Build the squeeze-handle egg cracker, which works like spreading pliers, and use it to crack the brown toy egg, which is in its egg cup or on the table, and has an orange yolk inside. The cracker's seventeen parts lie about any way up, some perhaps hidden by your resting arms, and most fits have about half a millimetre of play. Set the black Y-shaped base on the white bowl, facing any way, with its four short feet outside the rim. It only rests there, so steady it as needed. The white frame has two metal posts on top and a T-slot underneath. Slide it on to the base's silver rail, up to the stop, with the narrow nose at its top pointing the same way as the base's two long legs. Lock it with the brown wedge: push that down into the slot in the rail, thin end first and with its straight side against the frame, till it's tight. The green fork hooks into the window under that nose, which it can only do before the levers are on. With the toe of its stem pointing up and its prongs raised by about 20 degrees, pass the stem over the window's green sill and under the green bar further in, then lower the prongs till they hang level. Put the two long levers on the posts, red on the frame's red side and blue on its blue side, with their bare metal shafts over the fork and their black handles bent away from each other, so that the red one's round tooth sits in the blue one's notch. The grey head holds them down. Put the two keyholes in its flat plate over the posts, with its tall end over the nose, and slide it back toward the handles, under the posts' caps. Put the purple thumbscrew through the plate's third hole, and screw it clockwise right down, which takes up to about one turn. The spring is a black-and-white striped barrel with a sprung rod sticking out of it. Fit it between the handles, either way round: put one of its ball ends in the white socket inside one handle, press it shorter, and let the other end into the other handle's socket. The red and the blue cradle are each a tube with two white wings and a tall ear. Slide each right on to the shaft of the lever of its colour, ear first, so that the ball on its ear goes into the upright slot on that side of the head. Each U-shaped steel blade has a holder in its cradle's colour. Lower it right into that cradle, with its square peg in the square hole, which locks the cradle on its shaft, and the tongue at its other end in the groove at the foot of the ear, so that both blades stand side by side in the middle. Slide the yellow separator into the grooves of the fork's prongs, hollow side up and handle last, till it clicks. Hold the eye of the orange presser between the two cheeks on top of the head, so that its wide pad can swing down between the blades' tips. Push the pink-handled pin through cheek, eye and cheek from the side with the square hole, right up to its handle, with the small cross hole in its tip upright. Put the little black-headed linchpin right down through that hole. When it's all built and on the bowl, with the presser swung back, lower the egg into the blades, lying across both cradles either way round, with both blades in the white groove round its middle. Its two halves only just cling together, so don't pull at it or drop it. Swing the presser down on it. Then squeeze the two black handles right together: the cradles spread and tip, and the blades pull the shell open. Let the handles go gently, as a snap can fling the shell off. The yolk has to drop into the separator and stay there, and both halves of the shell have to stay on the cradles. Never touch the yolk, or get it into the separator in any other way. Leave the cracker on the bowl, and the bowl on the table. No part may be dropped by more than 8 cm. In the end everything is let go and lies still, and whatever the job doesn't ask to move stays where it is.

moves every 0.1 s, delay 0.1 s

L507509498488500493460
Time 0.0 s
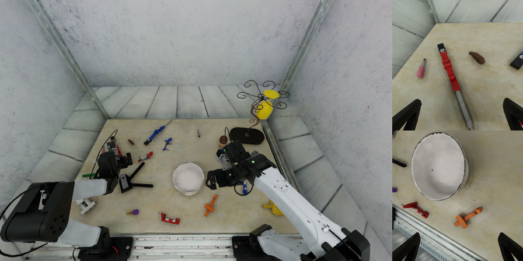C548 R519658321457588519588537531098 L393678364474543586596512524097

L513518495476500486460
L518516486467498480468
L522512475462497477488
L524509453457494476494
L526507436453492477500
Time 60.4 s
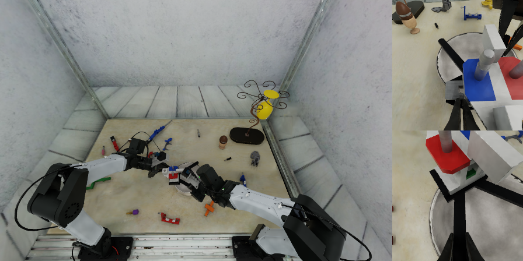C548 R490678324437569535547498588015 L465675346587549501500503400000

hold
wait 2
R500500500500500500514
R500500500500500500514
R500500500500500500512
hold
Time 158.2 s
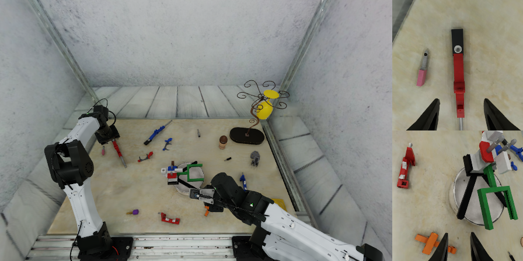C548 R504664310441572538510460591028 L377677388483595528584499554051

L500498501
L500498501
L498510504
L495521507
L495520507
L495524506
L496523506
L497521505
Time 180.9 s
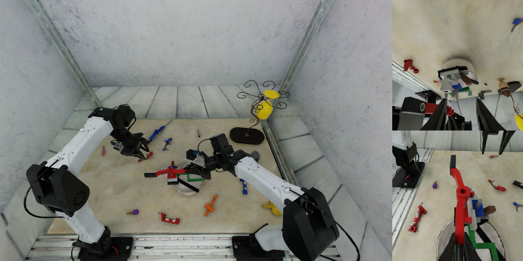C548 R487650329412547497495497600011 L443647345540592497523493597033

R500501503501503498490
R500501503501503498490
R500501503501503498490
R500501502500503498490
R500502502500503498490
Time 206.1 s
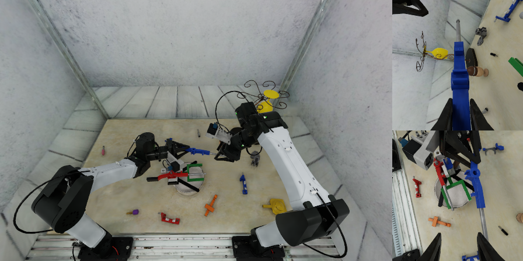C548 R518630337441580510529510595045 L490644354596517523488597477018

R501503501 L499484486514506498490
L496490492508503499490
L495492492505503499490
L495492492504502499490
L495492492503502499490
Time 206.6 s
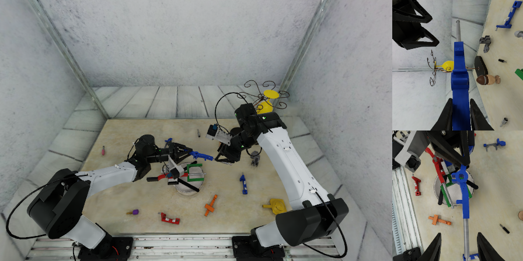C548 R519631336442581509530511595045 L493640349597513518488599492018

L495493493503502499490
L495493493503502499490
L495493493503502499490
L495493493503502499490
L495493493502502499490
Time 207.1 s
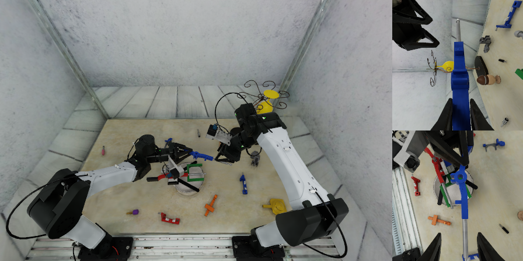C548 R519631337442581510530510595045 L493640349598513517488599492018

L495493494
L495492495
L495493495
L496493496
L496494496
L496494496
L496494496
L495494496
L495494496
L496494497
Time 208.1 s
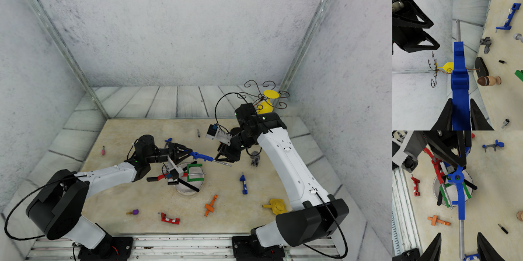C548 R519631337442581510530510595045 L492640348598513516488599493018

L497496497
L497497497
L497497498
R496510502 L497496497
R493517504 L497496498
R492520505 L497496498
R491516508 L497496498
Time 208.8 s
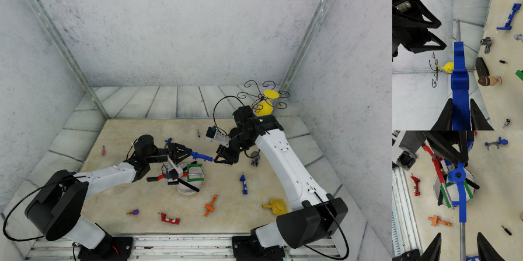C548 R517635336442581508530511595045 L492639348598513516488599493018

R491511508503500501500 L497496498
R492508508503500501500 L497496498
R493506507 L497497498
R495504506 L498499498
R495504505 L499501499
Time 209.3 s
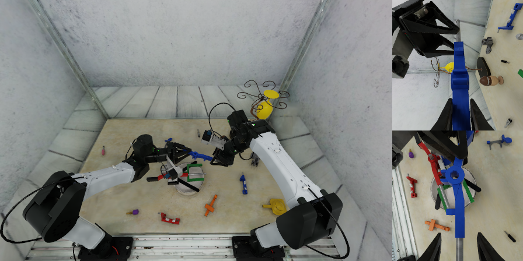C548 R514640337442581508529511595045 L492638348598512516489599495018

R496505504 L500502499
R495506504 L500502500
R496506503 L500502500
R497503503
R498500503
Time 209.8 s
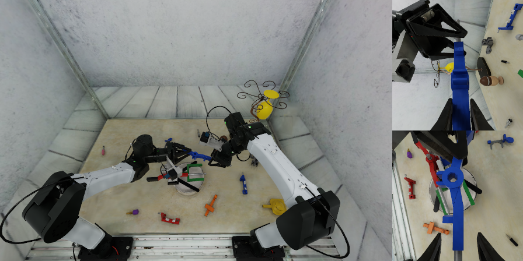C548 R513643338442581508529511595045 L491638348598512516489599495018

R499498503 L500502500
R500498503 L500502500
R500498502
R500498502
R500498502
R500498502
R500498502
R500498502
R500498502
R500499501
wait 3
R500499501500500500460
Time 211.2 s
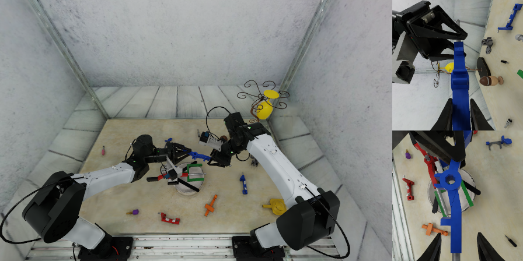C548 R512643338442581510529510595045 L491638348598512516489599495018

R500499501500500500460
R500499501500500500477
R501500502500501499490
R502499502500501499490
R502500502500501499490
R502500502
R502500502
R502500502
R502500502
R501499502
R501500502
R501499502
R501499502
R501499502
R501500502
R501499502
R501500502
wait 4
L500501499500500500516
L500501499500500500516
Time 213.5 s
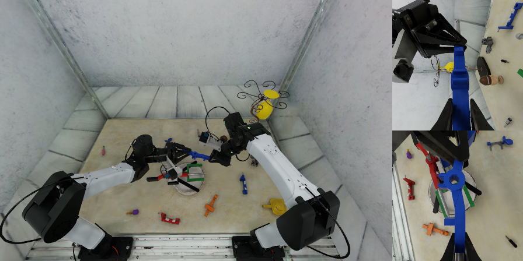C548 R512643338442581509529510595011 L491638348598512517489599495018

L499501500500500500514
R498501499 L499501503
R497501499 L499501504
R497500499 L499501504499497500500
R497500499 L499501505499496500500
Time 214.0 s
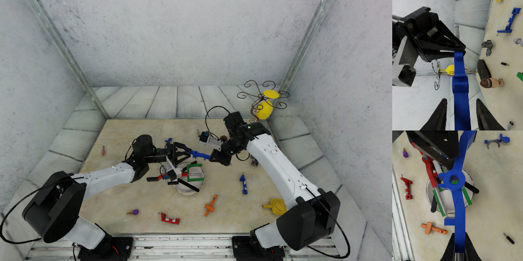C548 R513643339444582511530508595011 L492638346598511513489599496032

R497500498 L499501505499496500500
R497500498 L499501505499496500500
R497500498 L499501506499496500500
R497500498 L498501506499496500500
R498500498 L498501506500496500500
R498500498 L499501506500496500500
R498500498 L499501505499496500500
R497500498 L499501505499496500500
R497500498 L499501506499496500500
R497500498 L499500506499496500500
R498500498 L499500506499496500500
R498500499 L499500506499496500500
R498500498 L499500506499496500500
R497500498 L498500506499496500500
R497500498 L498500506499496500500
R498500498 L499500505500496500500
R498500499 L499500505499497500500
R498500499 L499500505499497500500
R498500498 L499500505499497500500
R498500498 L499500505500497500500
R497500498 L499500505500496500500
R497500498 L499500505499496500500
R498500498 L499500505499497500500
R498500499 L499500505500497500500
R498500499 L485499502499497500500
R498500498 L471498499499497500500
R498500498 L457495500498496500500
R498500498 L452488499497496499500
R498500498 L449485504485490498500
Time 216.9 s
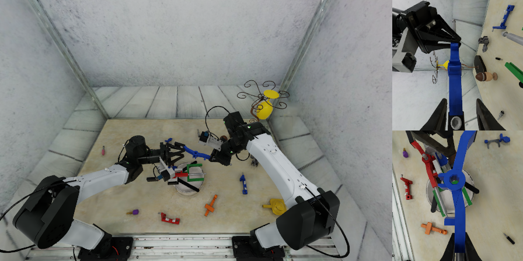C548 R513643339444582511530509595011 L482639347598512518489599492032

R497500498 L445488508472484498500
R498500498 L441495510462479495500
L439502509456476493500
R475500504503488500490 L440513505453475490500
R451500509506477498490 L441521502451474488500
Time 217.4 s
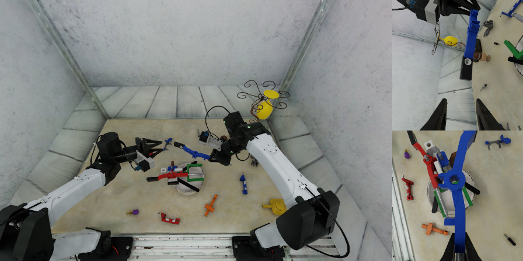C548 R512642339443581510530509595011 L458633352592516537499593463032

R434503510508469497490 L442529498452472485500
R432507506509467496490 L443533496453471483500
R453515501507476496490 L445540492455470481500
R470520500506484497490 L446542491458469479500
R489516500505492497490 L449548487460469478500
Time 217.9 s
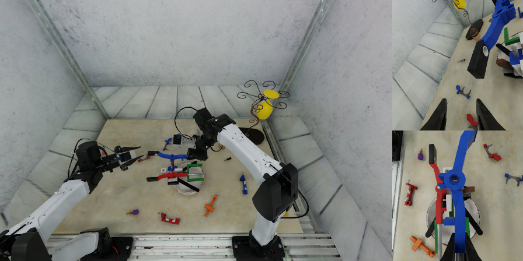C548 R487645341443582494494503600011 L434645351578526556534557426032

R496509504505497498490 L451549485462468477500
R501507505503499498490 L467533490474477483500
R502507504502500498490 L483516496485486490500
R502507503502500497490 L494502501495494496500
R502507503502500497490 L496499502498496498500
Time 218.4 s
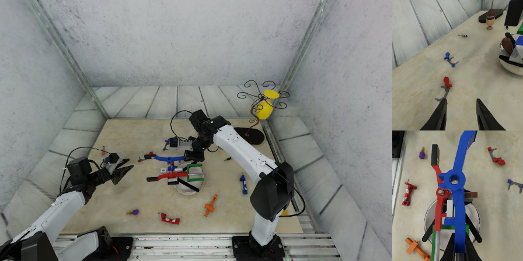C548 R485647340443582494490500600011 L420660345566534567565518426033

R503507503502500497490 L497499502
R502507503 L497499502
R502507503 L497499502
R502507503 L497499502
R502507503 L497499502
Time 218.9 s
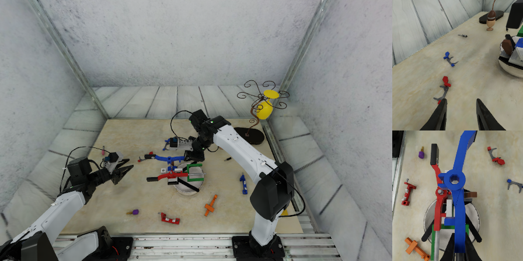C548 R485647341443582494490500600011 L420660345566534567566516426033

R502507503 L497499501
R502506502 L498499501
R501505501 L498498501
R500503500 L498499501
R500502500 L499499501
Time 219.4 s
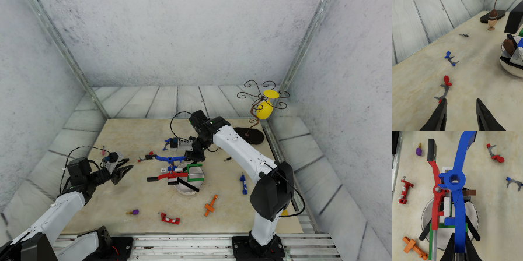C548 R486648341445583496490499600011 L419660345565534568567516427033

R500502499 L499499501
R500502499 L499499501
R500502499 L499499501
hold
hold
R499506499499499500490
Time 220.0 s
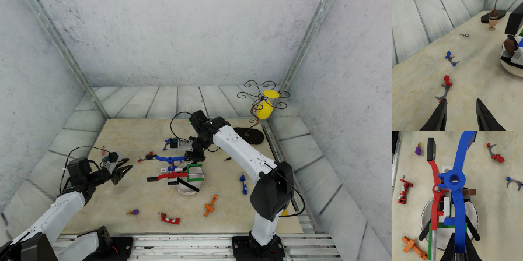C548 R486648341445583496490499600011 L419660345565534568567516428033

R499509500
R499511500499498500490
R498510501
R498506500499498501490
R498506501499497501490
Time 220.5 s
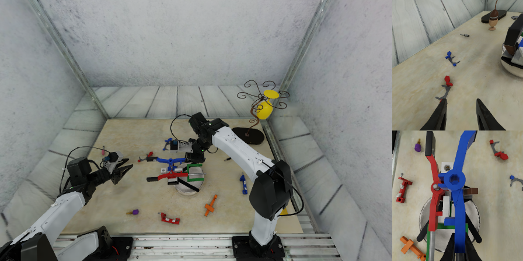C548 R486652341446584494489499599011 L419660345565534568567517428033

R498506501500497501490
R498507501499496501490
R499504500499497501490
R499502500
R499499499
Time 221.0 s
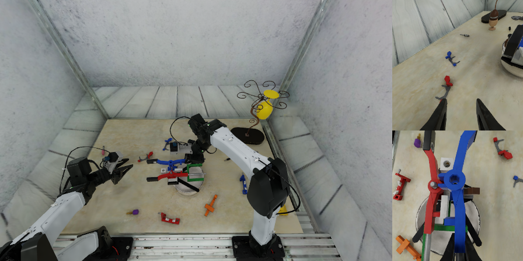C548 R486655342447584493485499599011 L419660345565534568567517428033

R499497498
R498497498
R498497498
R499497499
R499497499
R499497499
R499497499
R499497499
R498497498
R498497498
R499497499
R499497499
R499497499
R498497498
R499497499
R499497499
R499497499
R499497498
R498497498
R498497498
R498497498
R499497499
R499500499
R499503500
R499503499
R499503499
R499502499
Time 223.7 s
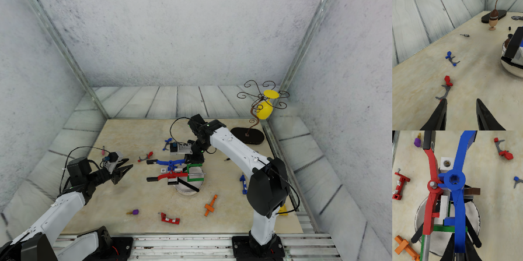C548 R485655342447584492484499599011 L419660345565534568567517428033

hold
R499501499
R499501499
hold
hold
hold
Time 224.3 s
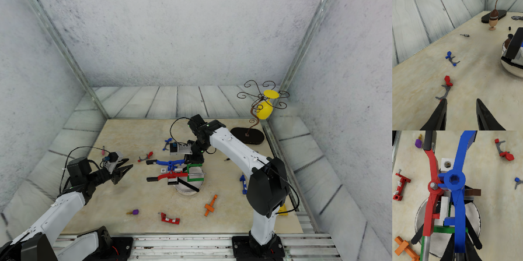C548 R485656342446584491484500599011 L419660345565534568567517428033

hold
hold
hold
R501501500501501500490
R502501501
hold
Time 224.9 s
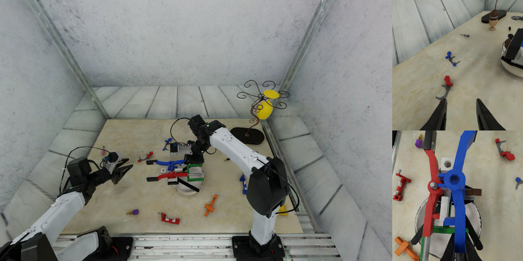C548 R485657342446584491484500599011 L419660345565534568567517428033

R501496501
R500496500
R500496500
R500496500
R500496500
R500496500
R500496500
R501496500
R501496500
R501496500
R501496500
R501496500
R501496500
R501497500
R500497500
R500497500
hold
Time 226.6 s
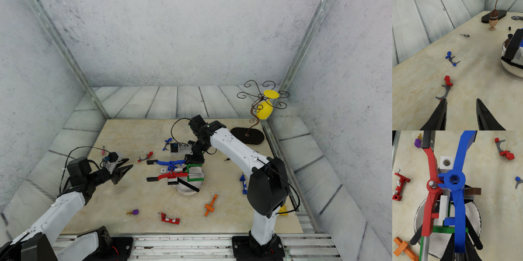C548 R485657342446583492484500599011 L419660345565534568567517428033

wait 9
R500501500
R499502499
R499504499
R499508499
R500508500
R500511499
R500511500
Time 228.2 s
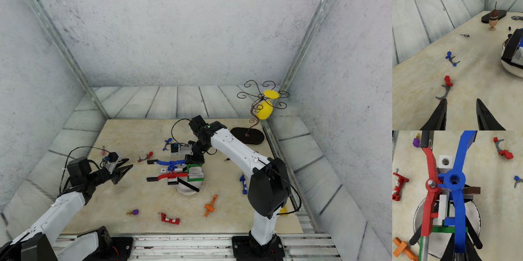C548 R486657342445584493485499599011 L419660345565534568567517428033

R500511499
R500508500
R500507500
R500506500
R500506500
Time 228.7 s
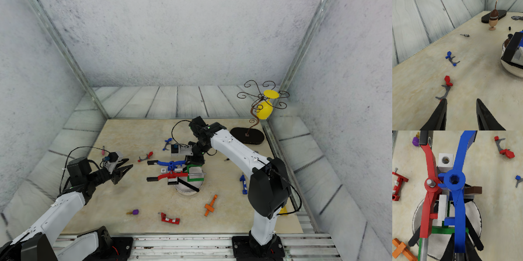C548 R486658342445583493485499599011 L419660345565534568567517428033

R500506500
R500506500
R500506500
R500506500
R500506500
R500505500
R500503500
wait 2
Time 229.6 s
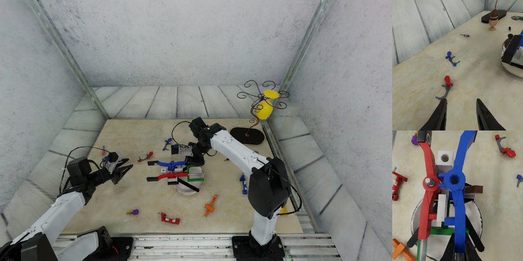C548 R486659342445583493485499599011 L419660345565534568567517428033

hold
R500501500499500500508
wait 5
R499504500
R499507499
R499509499
R499511499499501501500
R499511499
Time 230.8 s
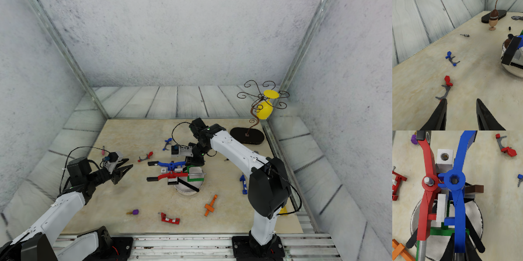C548 R486660342445583493485499599011 L419660345565534568567517428033

R499510499
R499508499
R499508499500501501500
R499508499
R499505499
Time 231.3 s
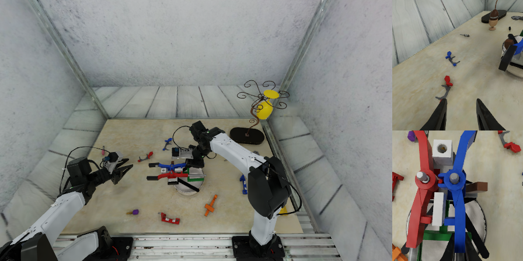C548 R486665342445583493487500599011 L419660345565534568567517428033

hold
hold
hold
hold
hold
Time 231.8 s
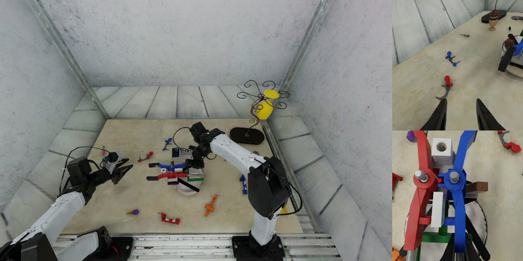C548 R486665342444583493487500599011 L419660345565534568567517428033

hold
hold
R500500499500501500514
R500501499500501500510
R500500499500500500505
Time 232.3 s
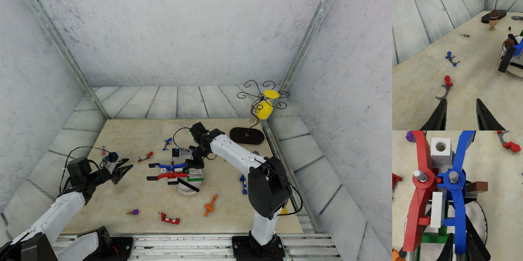C548 R486666342444583493488500599019 L419660345565534568567517428033

R500497499
R500496500
R500497499
R500497499
R500497499
R500497499
R500497499
R500497499
R500497499
R500497499
R500497499
R500497499
R500497499
R500497499
R501498500
hold
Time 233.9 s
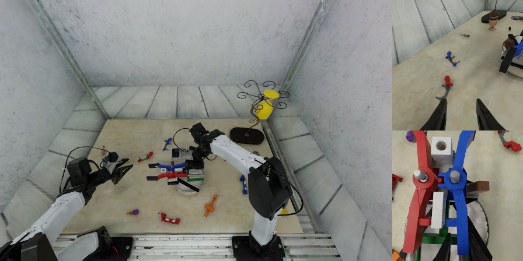C548 R486666341444583493488500599021 L419660345565534568567517428033

hold
R500498502
R500499502
R500498502
hold
R500499502
R500499502
R499499502
R507487502
R515475503
R524468506501502500540
R532466508501505499540
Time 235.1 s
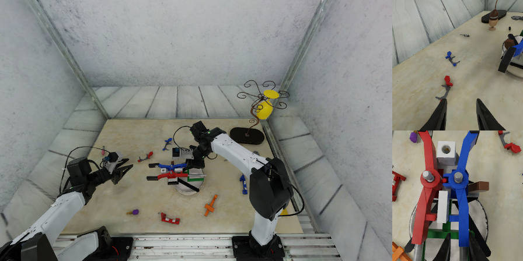C548 R487662341444583493487499599031 L419660345565534568567517428033

R544477513499519496527
R552488517499531493507
R561499520499542492500
R565507521499548493500
R567511524500551495500
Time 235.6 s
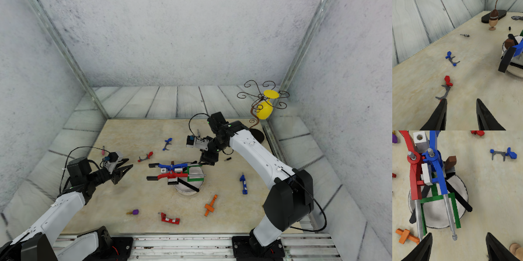C548 R505651347449585512516496599067 L419660345565534568567517428033

R566511527503553496500
R566512525505553498500
R566512523507553500500
R567512519509554502500
R568511517511554503500
